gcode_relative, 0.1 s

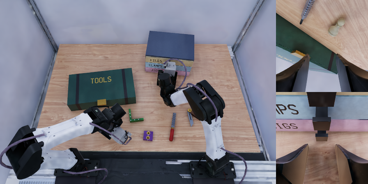R 496 -129 29, 94 -13 -33, -13 -99 1, 48. L 207 194 88, 37 2 -93, -76 58 -29, 47. Camera -176 13 974, 52 2 -85, 1 -100 -1

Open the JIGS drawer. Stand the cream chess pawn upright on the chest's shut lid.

T1 G91 G1 X0.3 Y-0.7 Z-0.9 A0.0 B-0.2 C-0.3 S47.4
T2 G91 G1 X-2.6 Y-0.2 Z-3.7 A2.9 B2.9 C-5.2 S46.2
